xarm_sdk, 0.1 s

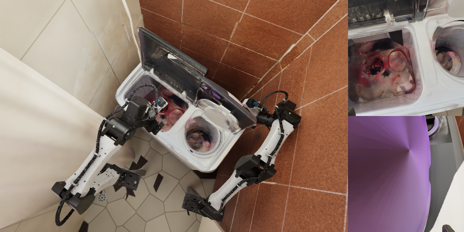R 487 -255 557, 23 75 -61, 95 -30 -1, 51. L 322 116 638, 55 -33 -77, -51 -86 0, 94. Camera 131 -22 1392, 27 9 -96, 32 -95 0
right.set_servo_cartesian([487.3, -254.9, 556.9, -179.4, -52.1, 72.1])
right.set_gripper_position(462)
left.set_servo_cartesian([321.6, 115.6, 637.6, 179.8, -39.5, -30.6])
left.set_gripper_position(847)

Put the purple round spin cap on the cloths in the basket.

right.set_servo_cartesian([487.1, -255.4, 555.1, -178.6, -52.0, 71.4])
right.set_gripper_position(454)
left.set_gripper_position(850)
